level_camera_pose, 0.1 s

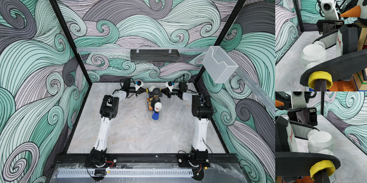R 214 753 665, -95 17 27, 28 -1 96, 0. L 75 750 662, 98 15 10, 9 7 -99, 0. Camera 869, 0 75 66, 100 0 0
R553688416405517527528499596000 L519688416598515510509507401000

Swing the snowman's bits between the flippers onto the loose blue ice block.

R560687418406516532532498595000 L513688417598515511510504401000
